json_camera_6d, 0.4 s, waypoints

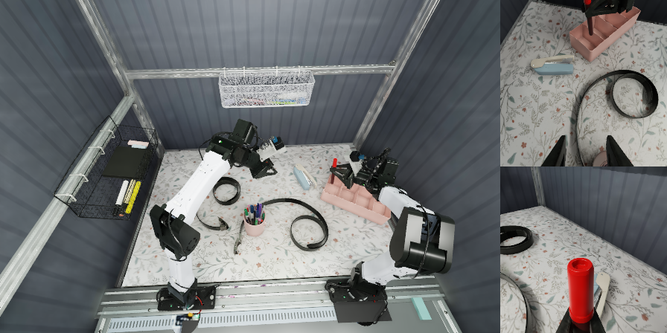R 348 10 848, -73 -32 60, 64 -62 45, 14. L 79 7 737, 72 28 64, 28 73 -63, 33. Camera 871, -2 -64 -76
{"right": {"position": [0.348, 0.010, 0.848], "rotation": [-0.226, -0.718, -0.658, 0.640, -0.619, 0.455], "gripper": 0.014}, "left": {"position": [0.079, 0.007, 0.737], "rotation": [0.641, -0.626, -0.444, 0.278, 0.728, -0.626], "gripper": 0.033}}

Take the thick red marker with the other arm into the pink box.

{"right": {"position": [0.442, -0.003, 0.884], "rotation": [-0.274, -0.813, -0.513, 0.723, -0.526, 0.447], "gripper": 0.007}, "left": {"position": [0.075, 0.010, 0.733], "rotation": [0.642, -0.622, -0.449, 0.261, 0.727, -0.635], "gripper": 0.034}}
